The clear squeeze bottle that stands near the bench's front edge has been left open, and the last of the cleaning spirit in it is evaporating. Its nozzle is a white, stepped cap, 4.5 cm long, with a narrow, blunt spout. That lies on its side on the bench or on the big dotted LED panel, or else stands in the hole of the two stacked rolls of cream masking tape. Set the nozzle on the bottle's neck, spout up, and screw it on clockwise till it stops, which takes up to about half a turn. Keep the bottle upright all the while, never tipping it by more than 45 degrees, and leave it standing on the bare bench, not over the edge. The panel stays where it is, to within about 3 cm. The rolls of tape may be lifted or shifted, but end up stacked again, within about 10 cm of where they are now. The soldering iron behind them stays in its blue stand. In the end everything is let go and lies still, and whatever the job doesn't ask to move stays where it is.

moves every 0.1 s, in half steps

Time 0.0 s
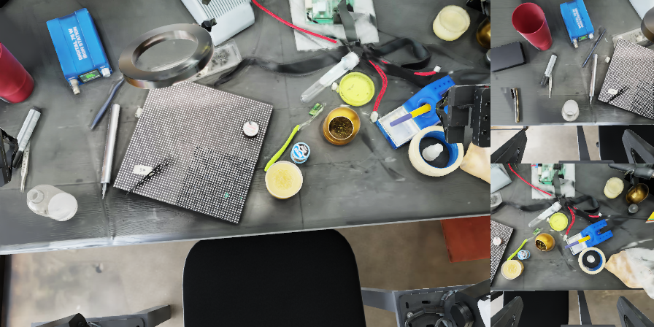C575 R580633306495587548600501508094 L419634291496588548600501507095

R510526503494516502495 L496528492510504499500
R520552507490530505495 L495554482518510497500
R533592512482554507492 L492588469534518496500
R545612517477572511492 L491592473550526497500
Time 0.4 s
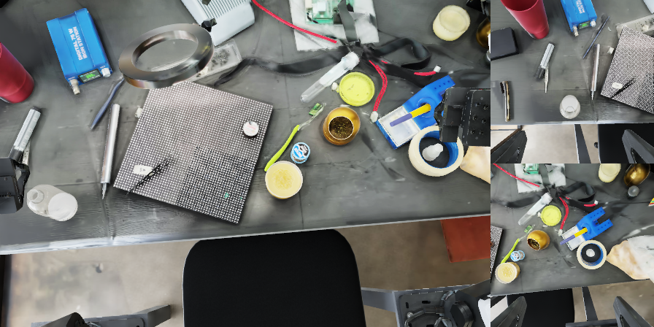C575 R583643306501591541600503493086 L417649284499586550600496508095

R547620523477582511492 L491596483562534500495
R549626527479586513492 L492590494570542502495
R547628527479586511492 L494586500574546504494
R547626525481586511492 L496584498576550506500
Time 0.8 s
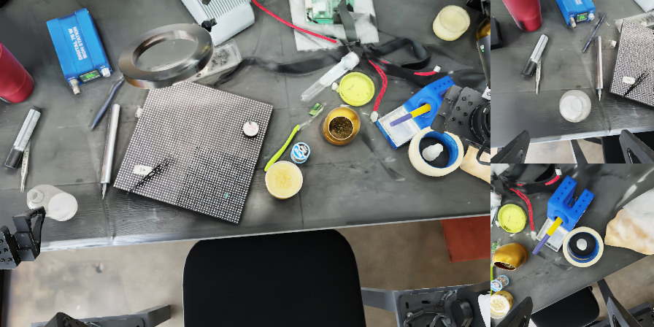C575 R590665309510597524588502453074 L414672275508572569599489500088

R543626526483584511492 L500580496578552508495
R541628524483580511492 L501580490579550513500
R529610518487564509492 L502562494571546514500
R519588513492548508492 L502540496567538520500
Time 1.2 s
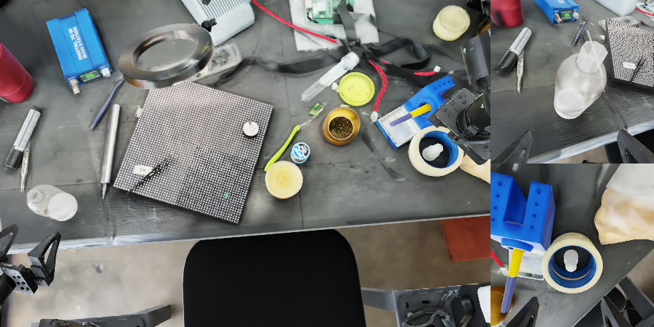C575 R597684312513599509565498424061 L414692271525552582597482482084

R506548508498528506492 L500500506555528527500
R502522504500516504492 L497480510542518528500
R500510498498508502492 L501470510529510522500
R502508492496506500492 L502474508520504509500
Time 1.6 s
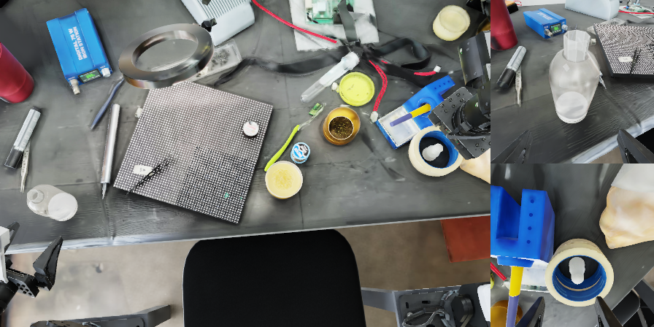C575 R597688314511599510559502419049 L413693271528542586595497470084

R503508488494504500492 L504478506516502501500
R503508486494504500492 L504480506514500499500
R503508486494502500492 L504482504510500497500
R503508488494502500492 L504488502504498494500
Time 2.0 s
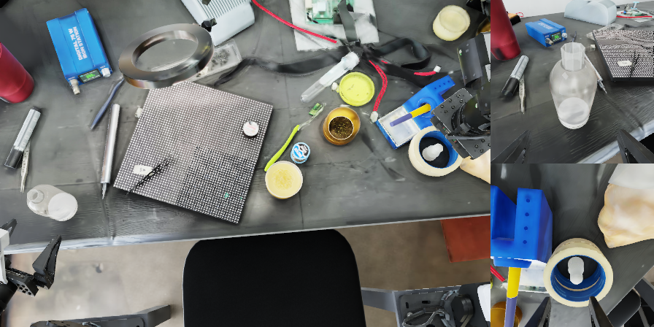C575 R597688314511599510558501419037 L413691272528538588595501469084

R502504492496502500493 L504492500502498494500
R502502494
R500502494
R500500496
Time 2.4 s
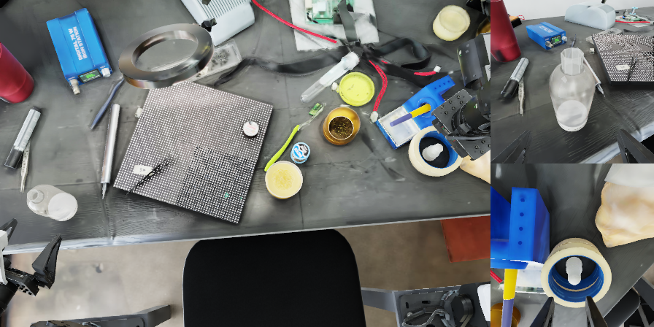C575 R597689313512599508557500418032 L414691272528536589595499470084

hold
hold
hold
hold
hold
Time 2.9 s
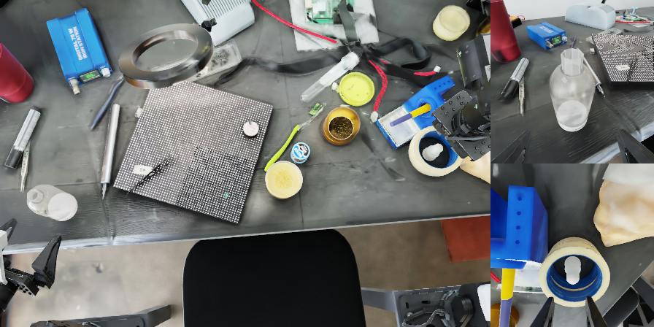C575 R598689313512599508557500418032 L414690272528536589595499470084

R500526498 L502508508502504498500
R500554494 L503514514506508496500
R502570496 L505518522510510495500
R502570508 L507518526514512497500
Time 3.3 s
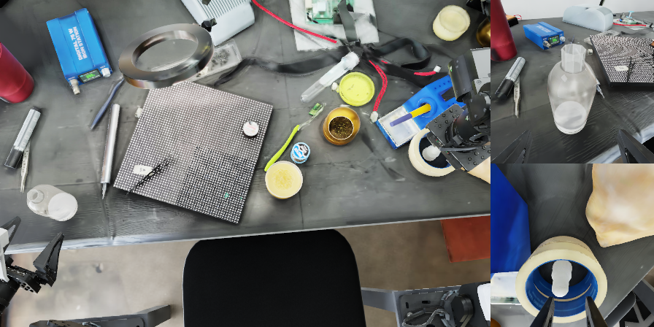C575 R598697309512599503557496418032 L414692273532534589594496467084

R501546524510498501500 L504516528516512499500
R501536524510498501500 L506516528516512499500
R501534522508498500500 L507516526516512499500
R501534520506500500500 L507514526518512499500
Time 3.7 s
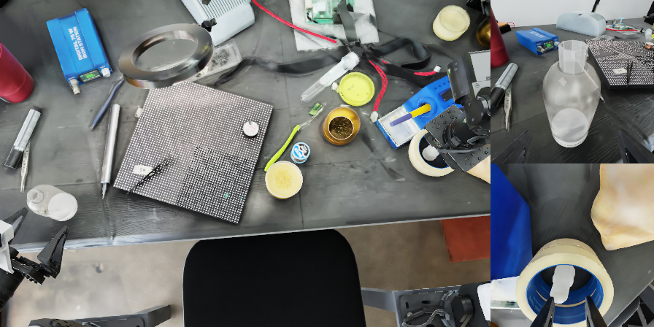C575 R597698311511599507557499418032 L415695277538527588592496462084

R503534514 L507516526518512499500
R506532502 L506514528518512499500
R504508508 L502512528518512501500
R501496516508498498500 L501510526518510501500
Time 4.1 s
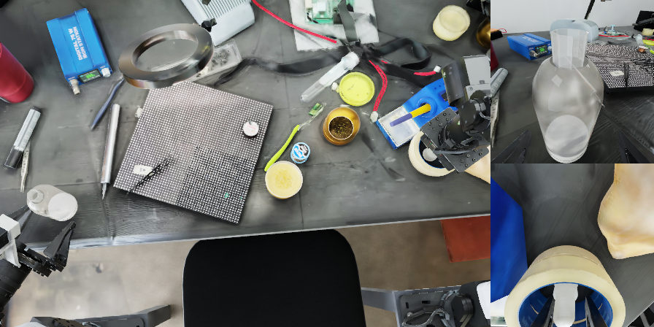C575 R598703310511599505557498418032 L417698280543521588590495457084

R501496512506498498500 L499508524516510501500
R502496506 L501508520514510501500
R502496502 L503508520514510501500
L505508518514508501500
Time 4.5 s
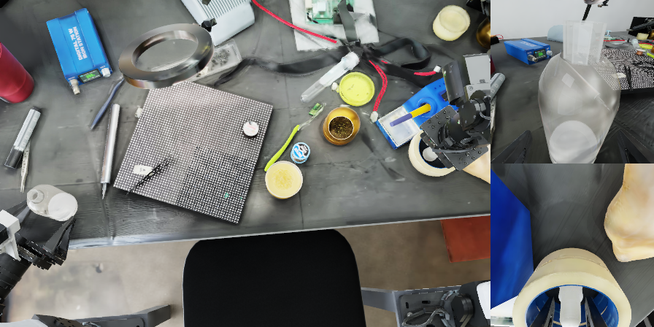C575 R598703312511599507557500418032 L417699283547515587588496453084

L507506514512508503500
R502498498500498498495 L505504510510504503495
R500498500500500500495 L504504506506504500495
R500498498500500500490 L506504504504502500490
